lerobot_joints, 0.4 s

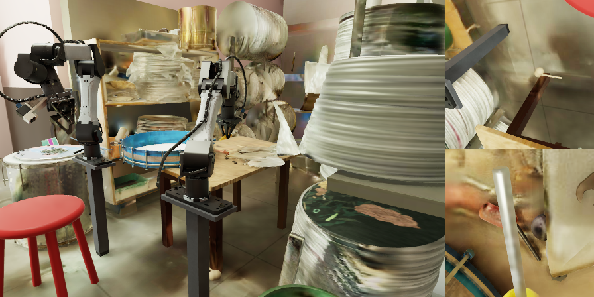R joints 30 138 130 -71 -5 33, 439 -38 105, 14 18 -97, -2 -98 -18, 15. L joints -142 75 68 -72 -25 51, -151 101 199, 11 -46 -88, 21 88 -43, 93. Camera -487 -828 325, 73 64 -22, 66 -75 0
{"right_j1.pos": 30.2, "right_j2.pos": 137.6, "right_j3.pos": 130.4, "right_j4.pos": -70.6, "right_j5.pos": -4.6, "right_j6.pos": 32.9, "right_grip.pos": 16, "left_j1.pos": -142.1, "left_j2.pos": 74.8, "left_j3.pos": 68.4, "left_j4.pos": -71.6, "left_j5.pos": -25.4, "left_j6.pos": 51.4, "left_grip.pos": 99}

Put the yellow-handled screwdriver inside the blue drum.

{"right_j1.pos": 37.4, "right_j2.pos": 129.7, "right_j3.pos": 127.5, "right_j4.pos": -73.7, "right_j5.pos": -3.9, "right_j6.pos": 37.2, "right_grip.pos": 0, "left_j1.pos": -142.1, "left_j2.pos": 74.8, "left_j3.pos": 68.4, "left_j4.pos": -71.6, "left_j5.pos": -25.4, "left_j6.pos": 51.4, "left_grip.pos": 100}
